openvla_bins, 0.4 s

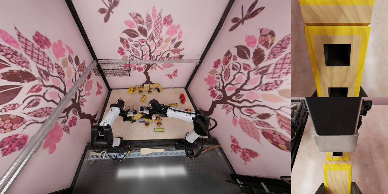R -34 176 766, -82 38 42, -2 -76 64, 31. L -126 209 801, 59 50 63, 3 77 -64, 31. Camera 871, 0 -64 -77

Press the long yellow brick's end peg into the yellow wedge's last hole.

128 128 128 128 128 128 0 125 126 124 128 129 127 116
